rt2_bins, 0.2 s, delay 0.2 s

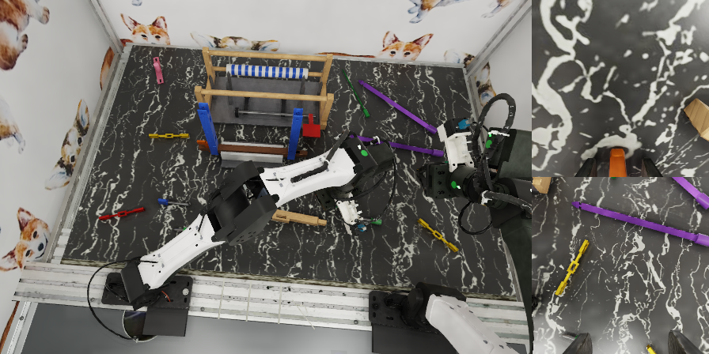R 277 -303 182, 56 12 -82, 21 -98 0, 51. L 254 -117 13, 0 1 -100, -48 87 1, 32. Camera -33 35 801, 40 3 -92, 8 -100 1

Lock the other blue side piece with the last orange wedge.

0 128 128 128 128 128 128 109 128 128 128 128 128 128 184
